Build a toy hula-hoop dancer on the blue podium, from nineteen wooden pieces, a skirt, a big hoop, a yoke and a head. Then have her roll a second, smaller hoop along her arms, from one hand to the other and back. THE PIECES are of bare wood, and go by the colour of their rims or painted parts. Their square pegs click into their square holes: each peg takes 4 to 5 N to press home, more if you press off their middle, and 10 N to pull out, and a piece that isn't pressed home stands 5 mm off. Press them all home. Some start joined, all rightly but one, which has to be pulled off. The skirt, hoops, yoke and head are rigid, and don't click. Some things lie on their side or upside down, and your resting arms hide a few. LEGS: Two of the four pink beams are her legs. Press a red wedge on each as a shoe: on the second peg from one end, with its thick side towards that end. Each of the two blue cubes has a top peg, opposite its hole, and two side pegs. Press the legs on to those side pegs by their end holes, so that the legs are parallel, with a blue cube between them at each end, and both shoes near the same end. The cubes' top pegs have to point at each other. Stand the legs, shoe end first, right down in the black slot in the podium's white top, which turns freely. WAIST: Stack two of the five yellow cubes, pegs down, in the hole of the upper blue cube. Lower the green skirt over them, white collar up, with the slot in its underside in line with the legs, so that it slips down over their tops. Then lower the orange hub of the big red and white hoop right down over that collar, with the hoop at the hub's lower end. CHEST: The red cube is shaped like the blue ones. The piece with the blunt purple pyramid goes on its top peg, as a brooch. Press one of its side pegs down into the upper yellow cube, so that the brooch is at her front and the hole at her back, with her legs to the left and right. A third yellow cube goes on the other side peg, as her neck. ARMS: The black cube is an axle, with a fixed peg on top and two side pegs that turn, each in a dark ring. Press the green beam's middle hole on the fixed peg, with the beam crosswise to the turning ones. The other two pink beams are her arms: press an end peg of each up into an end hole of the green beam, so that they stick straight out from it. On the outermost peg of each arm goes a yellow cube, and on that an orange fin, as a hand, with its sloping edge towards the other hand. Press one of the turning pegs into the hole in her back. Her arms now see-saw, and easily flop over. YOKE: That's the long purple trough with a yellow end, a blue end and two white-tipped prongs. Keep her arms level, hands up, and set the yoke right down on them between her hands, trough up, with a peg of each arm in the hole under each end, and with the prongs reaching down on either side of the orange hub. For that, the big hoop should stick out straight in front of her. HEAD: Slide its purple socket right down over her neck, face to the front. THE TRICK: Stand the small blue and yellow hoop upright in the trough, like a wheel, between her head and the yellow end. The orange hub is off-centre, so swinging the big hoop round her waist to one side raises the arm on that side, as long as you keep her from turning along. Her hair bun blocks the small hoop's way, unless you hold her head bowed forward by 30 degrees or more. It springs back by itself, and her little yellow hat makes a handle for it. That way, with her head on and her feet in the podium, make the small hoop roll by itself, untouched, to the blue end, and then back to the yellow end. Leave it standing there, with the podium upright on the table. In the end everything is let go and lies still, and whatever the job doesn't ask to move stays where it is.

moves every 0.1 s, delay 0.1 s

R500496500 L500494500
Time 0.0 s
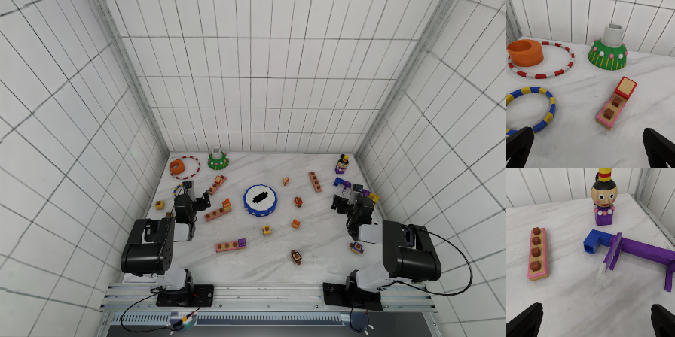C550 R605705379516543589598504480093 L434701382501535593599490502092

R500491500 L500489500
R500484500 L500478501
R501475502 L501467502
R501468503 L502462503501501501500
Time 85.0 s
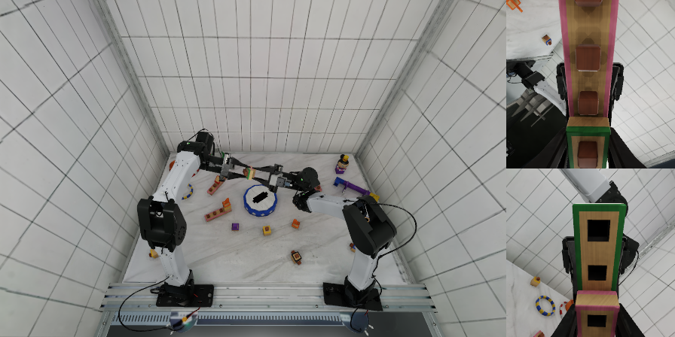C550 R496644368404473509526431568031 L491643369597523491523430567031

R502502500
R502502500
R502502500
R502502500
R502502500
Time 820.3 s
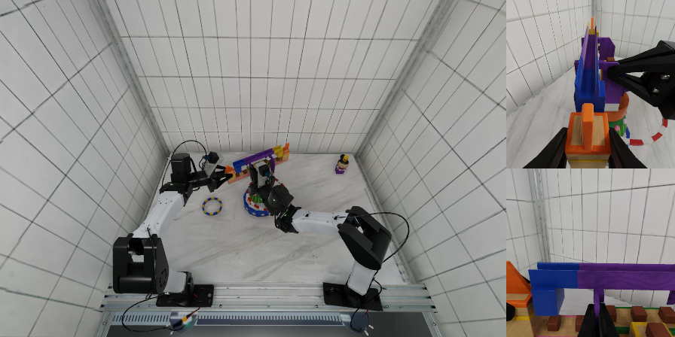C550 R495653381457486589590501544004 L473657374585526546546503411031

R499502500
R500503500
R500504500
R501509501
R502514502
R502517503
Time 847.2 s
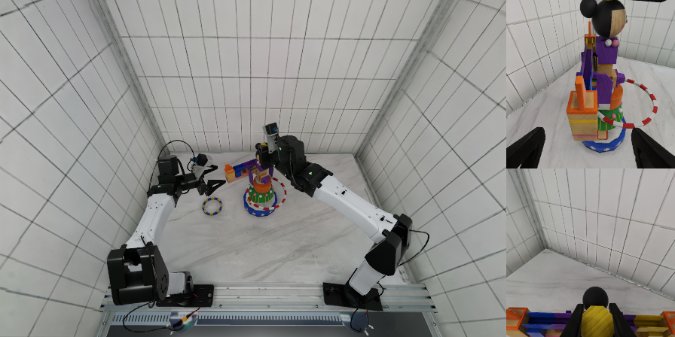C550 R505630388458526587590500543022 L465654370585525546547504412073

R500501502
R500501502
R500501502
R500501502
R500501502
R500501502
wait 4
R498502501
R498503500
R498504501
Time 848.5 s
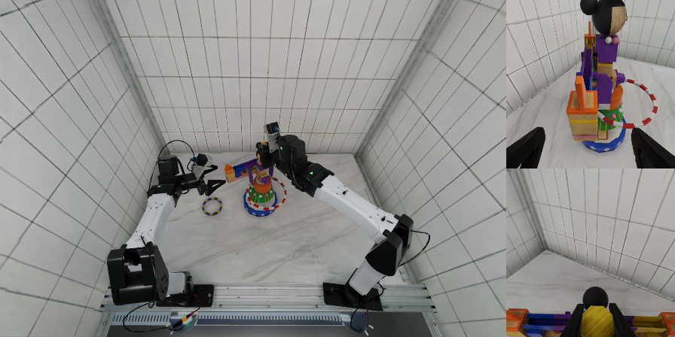C550 R506629388458526587590501543022 L465654370585525546547504412073

R498505501
R499507502
R499508502
R499510502
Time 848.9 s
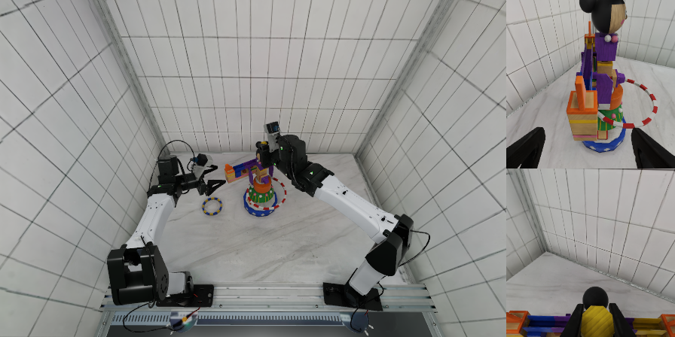C550 R506628388458524587590501543022 L465654370585525546547504412073

R499513502
R499515501
R500518500
R500524499
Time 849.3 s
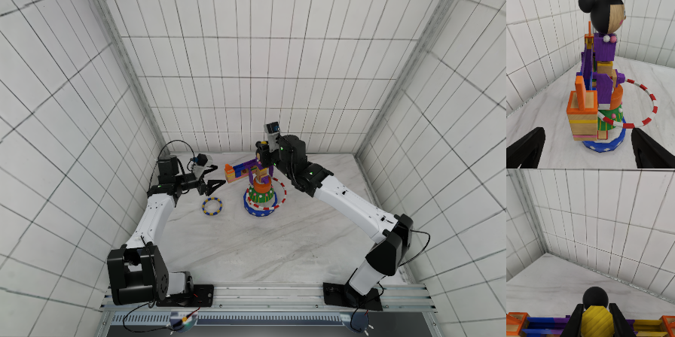C550 R505629389458524587590501543022 L465654370585525546547504412073

R500527498
R500528497
R500530496497499497490
R499543496492499493490
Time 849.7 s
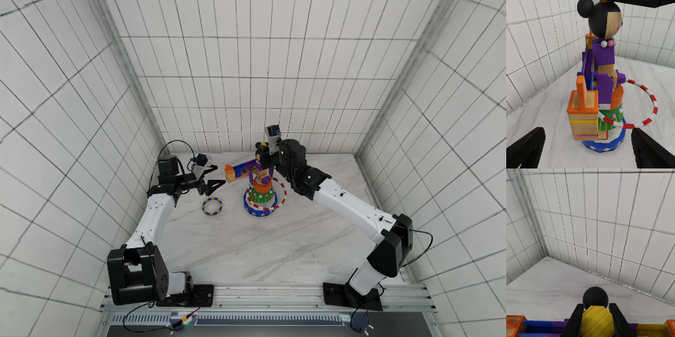C550 R505631389457520588590502543022 L465654370585525546547504412073

R499548495490499490490
R499543496490499490490
R500519497495500495490
R501500498500500499490
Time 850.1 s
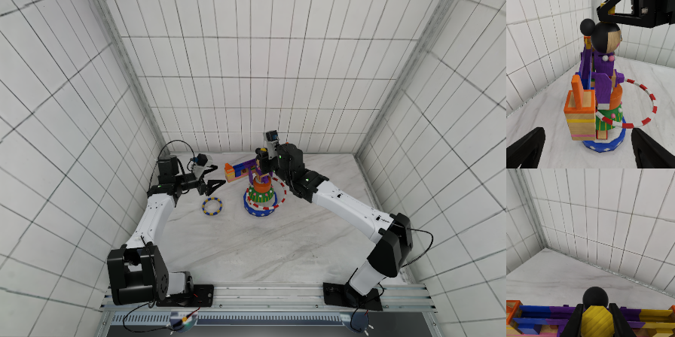C550 R505637389457525587590501544022 L465654370585525546547504412073

R500500498
R500501498
R500501498
R500501498
R500501498
R500501498
R500501498
R500501498
R501501498
hold
R501501499
hold
R502501499
R501501499499501499540 L493503503499499501460
R501501498499500499540 L487505506498499502460
R501498498499500499535 L478510511496497505476
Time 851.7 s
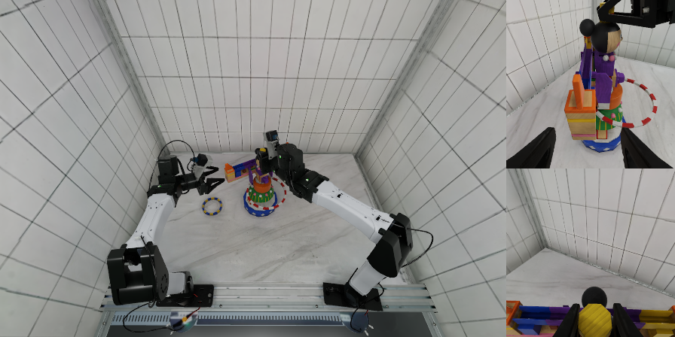C550 R505637389457524587590501544044 L464655370585526546547503412044

R501496499499500499505 L472510514496496507500
R501491499 L469515514495495510500
R501490499 L467521514494494512500
R501492498498500497500 L466528513491494514500
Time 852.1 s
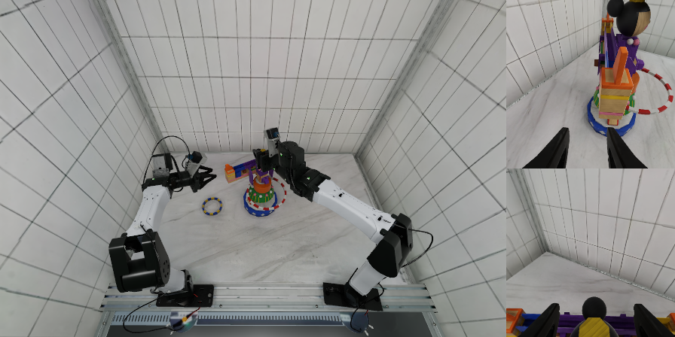C550 R505633389457522588590502544064 L456659375580534549552501414031

R501496498497500496500 L466531512490494516500
R500504499496500496500 L475524507492496514500
R500507500495500495500 L476526505491497515500
R500509500495500495500 L475529506489497517500
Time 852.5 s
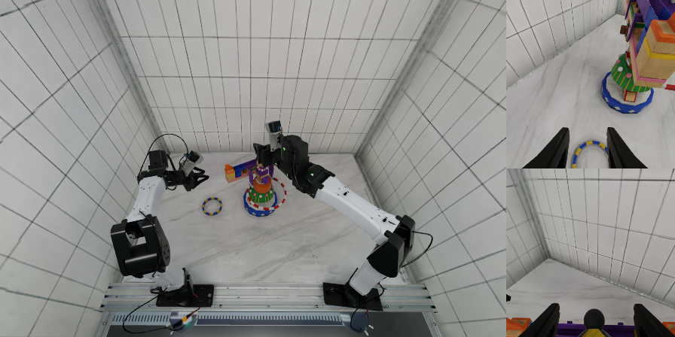C550 R506626388456519588590503544064 L447668380572549550557500418031

R499511501495500495500 L479522506492498514500
R498515501495500495500 L480526504490498516500
R498517502495500495500 L481528502489499518500
R497519502495500495500 L480531505487500521500
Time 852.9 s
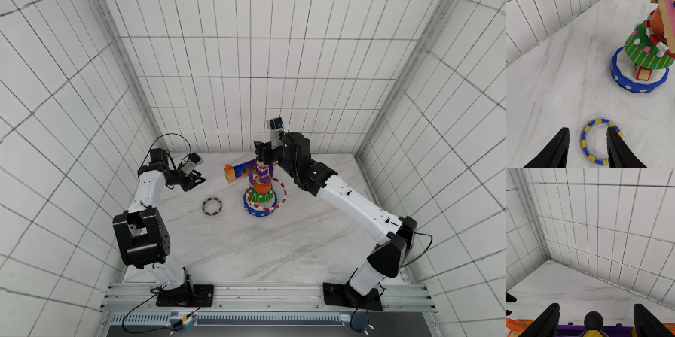C550 R506623388456519588590503544064 L441675382562563546559501419031

R497518503495500495500 L481536504486501523500
R497518503495500495500 L485537501485502523500
R497519503495500496500 L489536499484504523500
R496521503495500495500 L491533499484505523500
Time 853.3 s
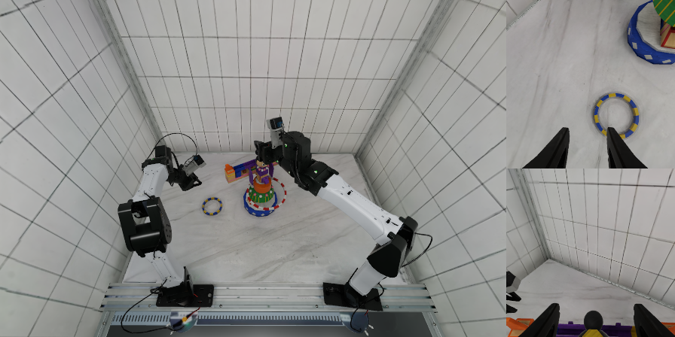C550 R507622387457520588590503544064 L436685385547580537559503419031

R496521503495500495500 L492532498485505524500
R496521503495500495500 L495532496484506524500
R496521504495500495500 L497531495484507523500
R496521504496500496500 L500530496484507522500
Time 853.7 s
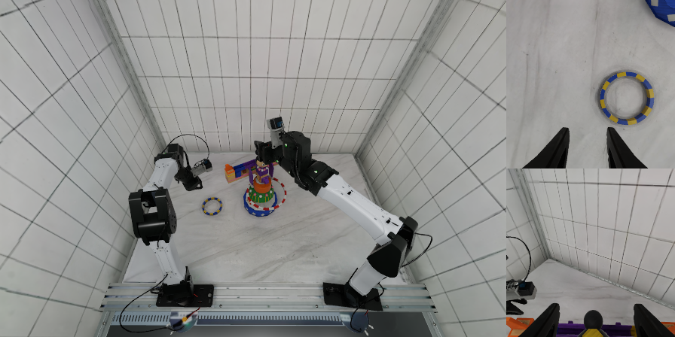C550 R507622387457520588590503544064 L435695387529593523554504416031

R496520504496500496500 L503529494484507522500
R496520504496500496500 L506526493485507520500
R496521504496500496500 L508522493487506516500
R496520503496500496500 L506518493490504513500
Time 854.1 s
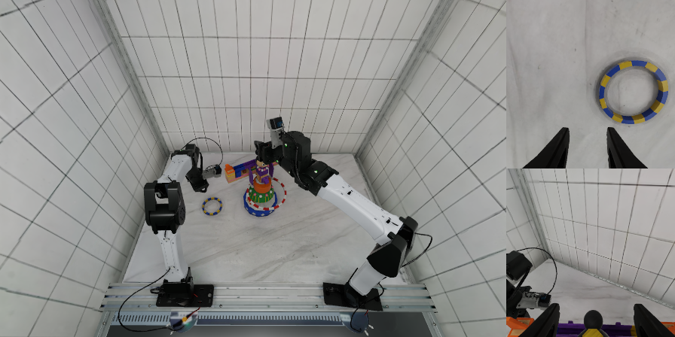C550 R507622387457520588590503544064 L438704387511599509546503411031

R496521503496500496500 L503514493492502509500
R496520504496500496500 L501512493494501507500
R496521504496501496500 L501510495495500505500
R496520504496501496500 L502509496496500504500
